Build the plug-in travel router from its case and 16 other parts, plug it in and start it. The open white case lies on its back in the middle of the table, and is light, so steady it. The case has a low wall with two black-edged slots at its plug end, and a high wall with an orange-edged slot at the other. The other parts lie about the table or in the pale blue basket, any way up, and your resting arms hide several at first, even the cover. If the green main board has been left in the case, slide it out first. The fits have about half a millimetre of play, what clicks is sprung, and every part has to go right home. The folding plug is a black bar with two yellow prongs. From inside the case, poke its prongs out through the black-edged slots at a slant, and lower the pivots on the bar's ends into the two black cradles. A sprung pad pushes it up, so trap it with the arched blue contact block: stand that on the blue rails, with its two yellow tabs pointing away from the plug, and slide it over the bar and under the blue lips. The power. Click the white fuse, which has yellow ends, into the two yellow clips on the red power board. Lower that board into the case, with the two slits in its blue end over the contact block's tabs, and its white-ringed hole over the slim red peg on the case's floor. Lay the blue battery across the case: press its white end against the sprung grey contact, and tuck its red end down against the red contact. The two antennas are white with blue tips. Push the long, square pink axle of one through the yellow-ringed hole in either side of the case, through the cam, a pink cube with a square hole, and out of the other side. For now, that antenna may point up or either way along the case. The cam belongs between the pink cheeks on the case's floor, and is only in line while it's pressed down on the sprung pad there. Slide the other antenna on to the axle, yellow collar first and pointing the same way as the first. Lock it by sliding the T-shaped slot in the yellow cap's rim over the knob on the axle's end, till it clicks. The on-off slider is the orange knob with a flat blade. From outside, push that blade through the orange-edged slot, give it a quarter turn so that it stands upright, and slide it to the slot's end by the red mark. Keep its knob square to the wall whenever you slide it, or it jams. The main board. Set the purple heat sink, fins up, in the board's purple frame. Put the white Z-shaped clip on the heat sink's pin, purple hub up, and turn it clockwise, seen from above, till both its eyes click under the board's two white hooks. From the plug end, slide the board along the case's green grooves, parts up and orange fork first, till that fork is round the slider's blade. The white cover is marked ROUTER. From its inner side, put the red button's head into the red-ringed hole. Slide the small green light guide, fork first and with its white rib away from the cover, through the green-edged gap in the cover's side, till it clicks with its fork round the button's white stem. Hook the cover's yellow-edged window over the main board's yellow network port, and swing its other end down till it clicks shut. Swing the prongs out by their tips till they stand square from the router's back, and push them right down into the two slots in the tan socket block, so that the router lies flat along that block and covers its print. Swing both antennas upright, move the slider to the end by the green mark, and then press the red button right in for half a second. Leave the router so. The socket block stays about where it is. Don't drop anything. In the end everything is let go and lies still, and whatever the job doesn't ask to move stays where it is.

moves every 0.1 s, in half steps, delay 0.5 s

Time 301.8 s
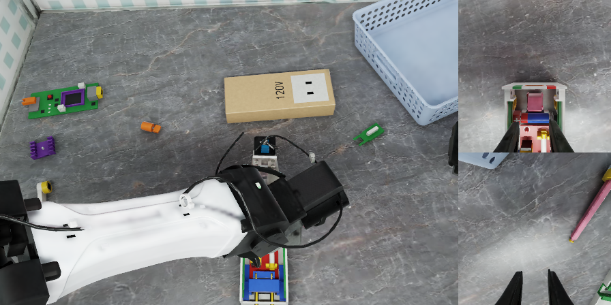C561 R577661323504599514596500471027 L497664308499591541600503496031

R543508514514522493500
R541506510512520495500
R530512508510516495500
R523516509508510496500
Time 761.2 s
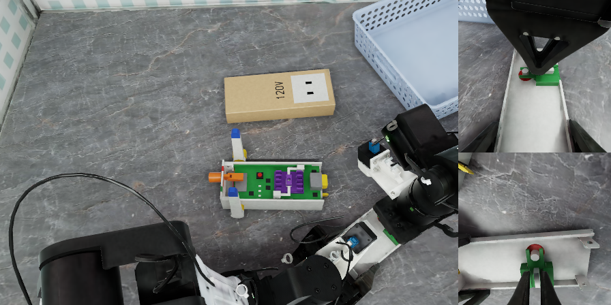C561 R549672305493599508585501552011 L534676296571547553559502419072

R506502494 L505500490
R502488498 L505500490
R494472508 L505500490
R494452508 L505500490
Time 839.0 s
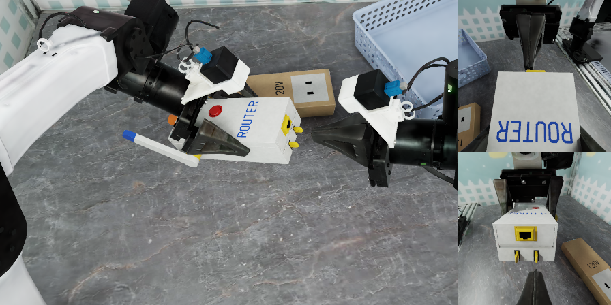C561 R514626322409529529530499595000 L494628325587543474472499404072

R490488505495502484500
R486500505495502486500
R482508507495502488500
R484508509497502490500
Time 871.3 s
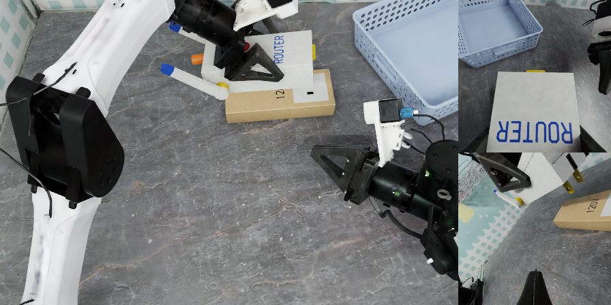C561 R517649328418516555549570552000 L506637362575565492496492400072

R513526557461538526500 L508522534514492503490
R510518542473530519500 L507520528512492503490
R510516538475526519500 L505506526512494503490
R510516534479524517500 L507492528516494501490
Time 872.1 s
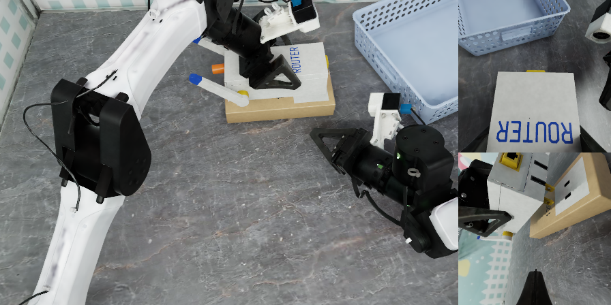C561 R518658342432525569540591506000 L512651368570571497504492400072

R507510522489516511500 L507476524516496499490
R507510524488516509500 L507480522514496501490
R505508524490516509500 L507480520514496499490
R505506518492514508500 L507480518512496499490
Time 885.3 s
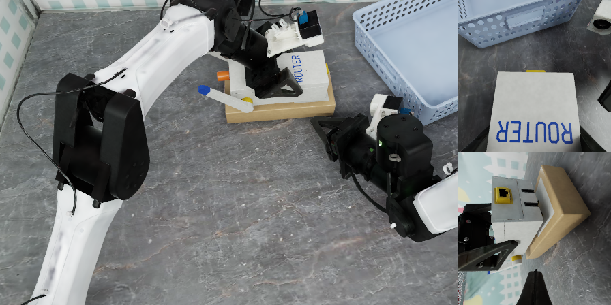C561 R520662350443530576526595482000 L513659371567574506507502400072

L496536496494498504490
L496536496494498504490
L496536496494498504490
L494536496494500504490
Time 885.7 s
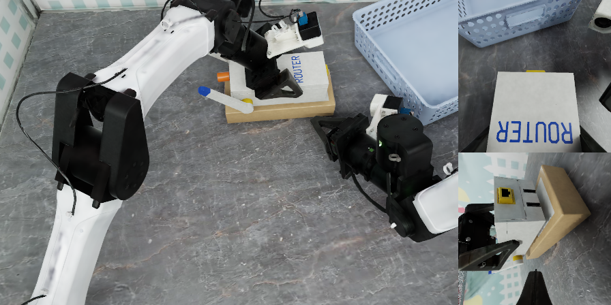C561 R520662350443530576526595482000 L513660371567574506507502400072

L496534496494500504490
L496534496494500504490
L496534494494500504490
L496534496494500504490
L496532496494500504490
L496530496494500504490
L496530496494500504490
L496528496496500504490
L496526494496500504490
L496520494
L496516494
L496514496
L496514496
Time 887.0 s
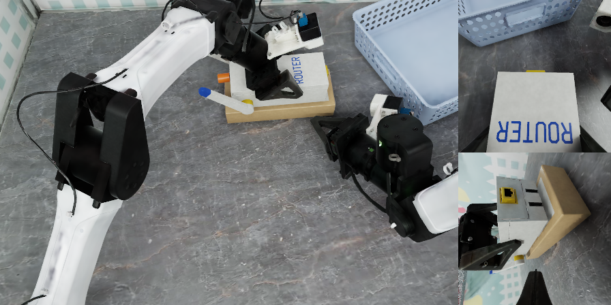C561 R520662350443530576526595482000 L513661371567574506507501400072

L496514496
L496514496
L496514496
L496512496
L496512496
L496512496
L498510496
L498510496
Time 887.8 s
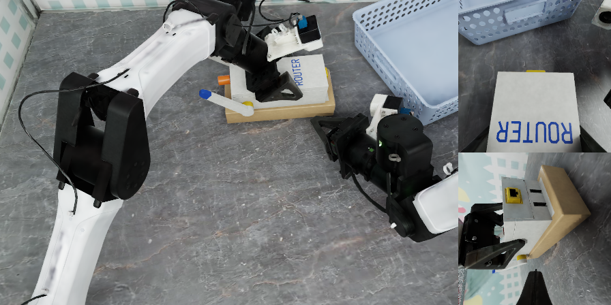C561 R520662350443530576526595482000 L513662371567574505507501400072

L498510498
L498510498
L498510498
L498510498
L498510498
L498510498
L498508498
L498508498
L498508498
L498508498
L498508496498500502521
L496510496498500502521
L496508498498500502518
L506486500500502492500
L508484498497502490500
L508484498497502488500
L504476500499502488500
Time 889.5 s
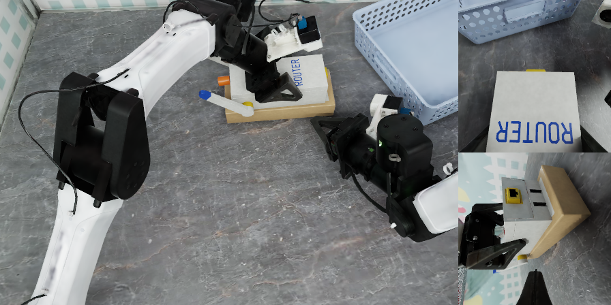C561 R520662350443530576526595482000 L512664371565576506508501400082

L502470504501500486500
R502490498502500496500 L494454502501500484500
R504478494502498492500 L488440501503500484500
R504460494503496482500 L476420499503500484500
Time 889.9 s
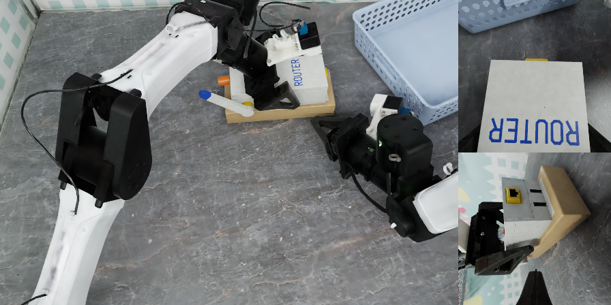C561 R520662350443530576526595482000 L511665371562578506509501400091

R504452494502494472500 L466400500503502484500
R498462506502490460500 L456384506505502480500
R493476518499490450500 L450366511509502477500
R490492529499488444500 L445360515510502471500
R495512516496490456500 L469358516514504469500
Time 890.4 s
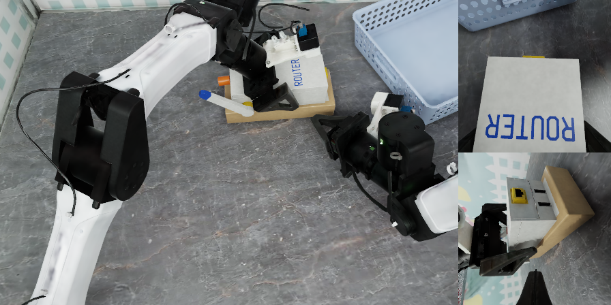C561 R520660350443530576528595483000 L510665370561579506509501400092

R497516516496490454500 L471358518516506465500
R495512520495488452500 L463366518516506463460
R490496533499484448500 L447368521516506463460
R486490535501480446500 L439370515514504465460
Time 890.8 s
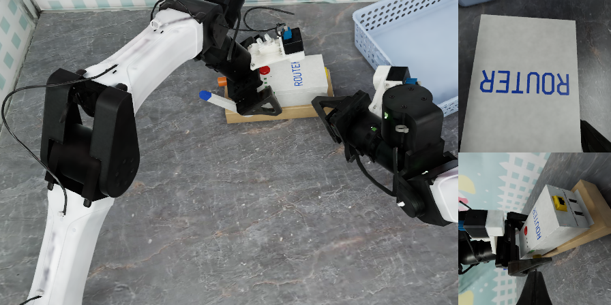C561 R519649352444535576542590490000 L502666368557582502510495401092

R489506527497478442500 L433372516514500465460
R493524518493478438500 L435374518516498467460
R495532514489476439500 L439376519516498469460
R499530510489476439500 L443380521518496469490
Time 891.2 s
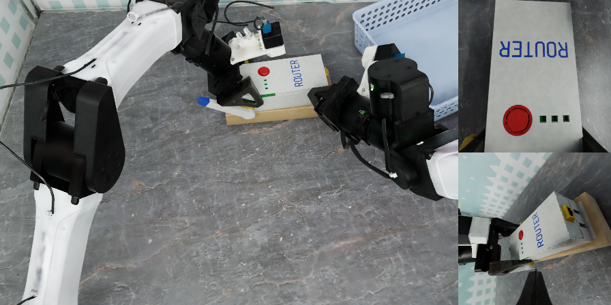C561 R517647356448546572560580493000 L494663369559581500508495400073

R499526510489474441500 L447386519518496469490
R500522506489472443500 L451394519520496471490
R500524504489470443500 L453402521518494471490
R502526500489470443500 L473412521519494473490
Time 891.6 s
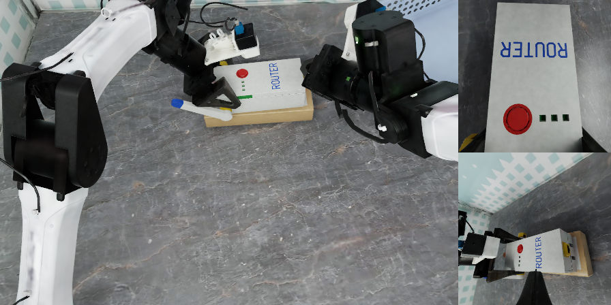C561 R515640362452553570577564504000 L484663368560580497505493400073

R504526496487468443500 L491422521519494473490
R504532496487466445500 L505428524519494475490
R504534498485466447500 L513434525517494477490
R500552506485466449500 L513434525515494477490
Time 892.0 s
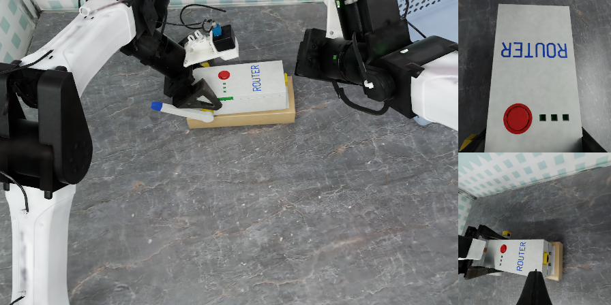C561 R513637366458564564589543515000 L476663367561579497504493400073

R495566510485468451500 L511432525513494477490
R496566504486476463500 L511432525513494477490
R500568498486484471500 L511432525513494477490
R502558496489490481500 L511432525513494477490
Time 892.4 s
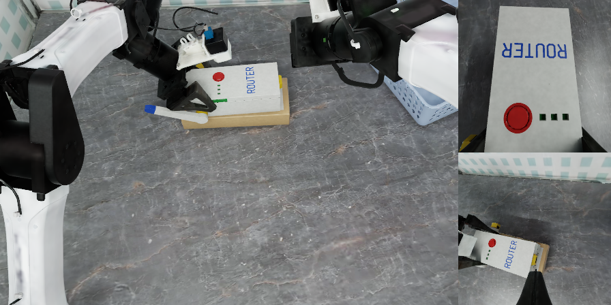C561 R512634368465573558593522529000 L475663367563578498504495400073

R498550504491492486500 L511432525513494477490
R494546506493494488500 L511434525513494477490
R494544508493496490500 L511434521513494477490
R496538504496498492500 L511436521513496477490
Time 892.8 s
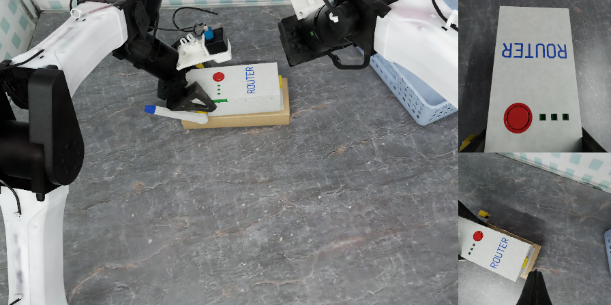C561 R511638371471581552591506542000 L475663367563578498504495400073

R496538504496498492500 L513436519513498479490
R496538502496500494500 L515438517513502479490
R496542502496500494500 L519440513515504481490
R496542502496500494500 L526442507515508481490
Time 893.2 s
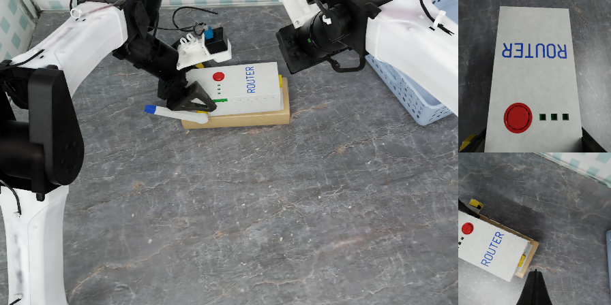C561 R511643371473583549589502546000 L475663367563578498505494400073

R496544500494500494500 L530446504513508481490
R498544498494500494500 L526466503509508485490
R498544498494500494500 L520492499503506490490
R498542498494500494500 L512516493496506498490
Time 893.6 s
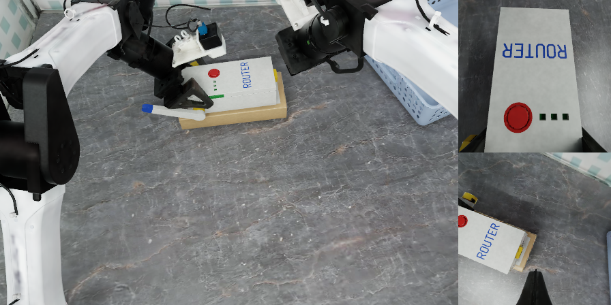C561 R511644372474583549589501546000 L472662369564577501510494401073

R498540498494500494500 L503526490494504504490
R498536498494500496500 L500526492492502504490
R500524498 L500526492492500504490
R500508498 L500526492492500504490
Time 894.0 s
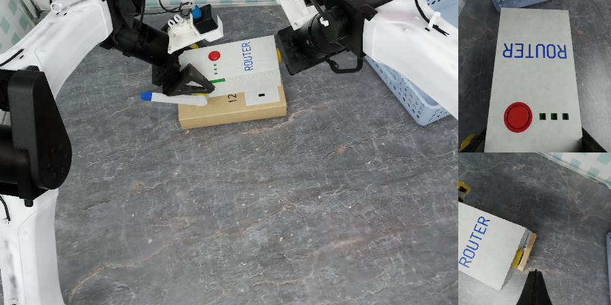C561 R511644372474583549589500546000 L475652371570571507508501400073

L500526494492500504490
R500496502 L498524496494500504490
R500496502 L496522498494500504490
R500496500 L496512500
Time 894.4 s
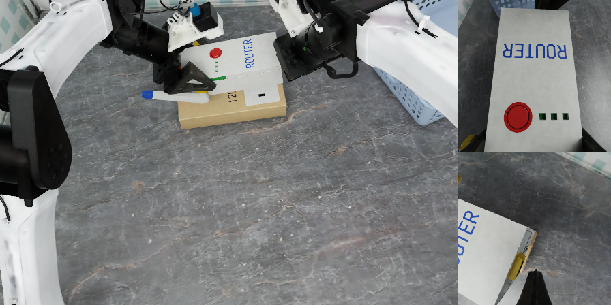C561 R511649372475585547588500547000 L475652371571570507507502400073

L496502502
L496496504
L496496504
L496498502
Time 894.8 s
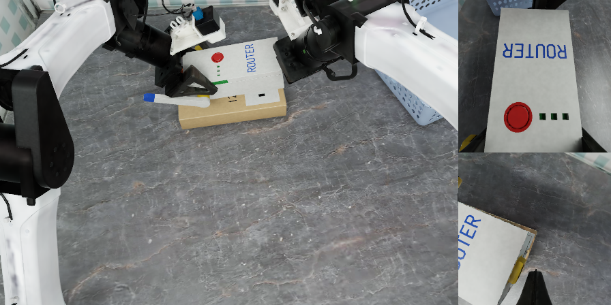C561 R511649372476585546588500547000 L476654370571570504506499400073

hold
hold
hold
hold
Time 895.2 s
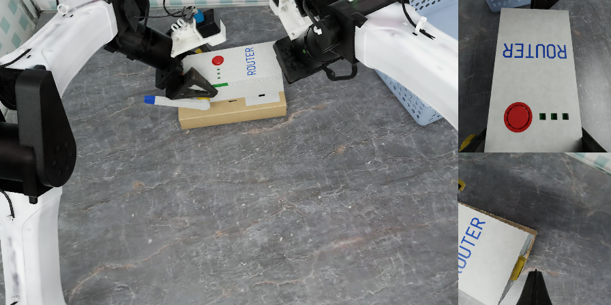C561 R511649372476585546588500547000 L476655370571571503506498400073

hold
R506498502498504504500
R510502501497506510500
R516506497491512523500
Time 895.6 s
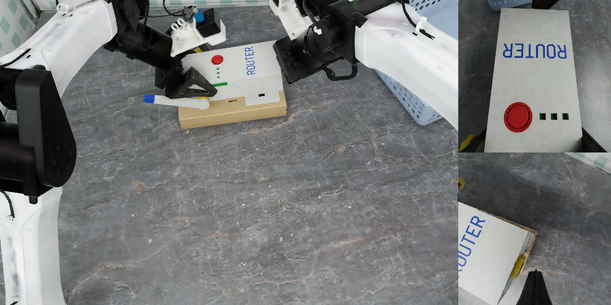C561 R511649372476585546588500547000 L476655370570571504506499400073

R520510491486516533500
R523498489484520545500
R519480489487522551500
R513466485489520557500
R507466484489520559500
R507472480487518559500
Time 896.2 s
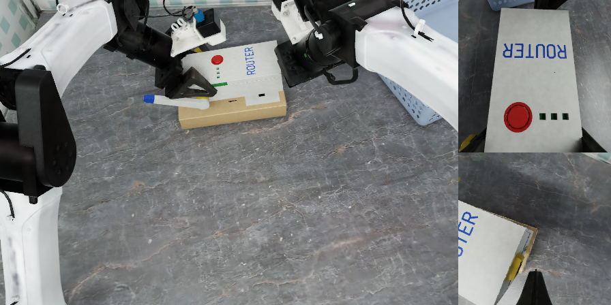C561 R512654371474586544590504544000 L476655370570571504506499400073

R507476478487518557500
R509478474485516557500
R508476472485516557500
R499466482492510544500
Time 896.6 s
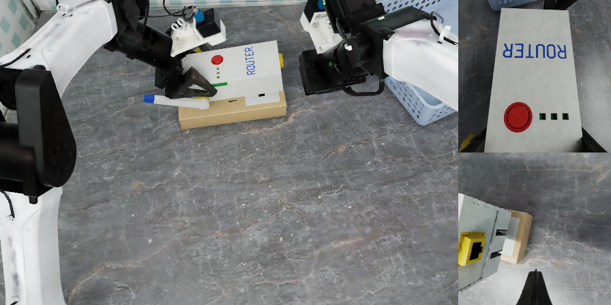C561 R518658367463585538591526531000 L476655370570571504506499400073

R497464484496508540500
R495462486498506536500
R499466482496504534500
R503468488496504530500
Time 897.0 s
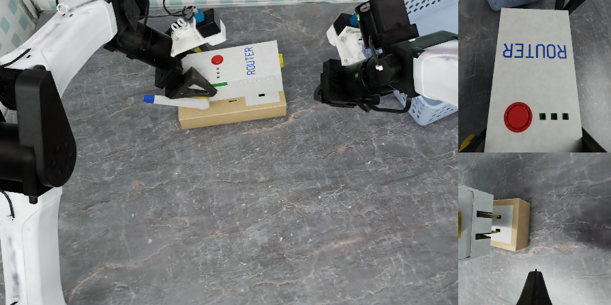C561 R522662361448579534585549517000 L476655370570571504506499400073

R502468494499504524500
R500470492499502520500
R499468490499502520500
R503470488499502520500
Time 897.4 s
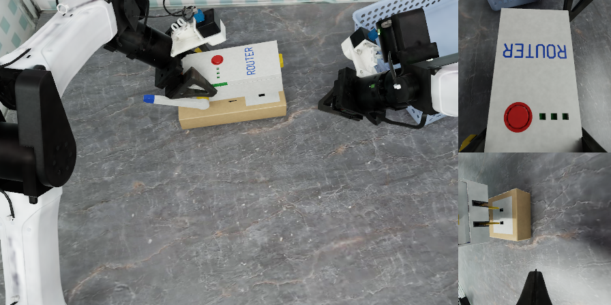C561 R523663357438572532577563508000 L476655370570571504506499400073

R505472488499502520500
R502472492501500516500
R498470498503500514500
R496468500505498510500
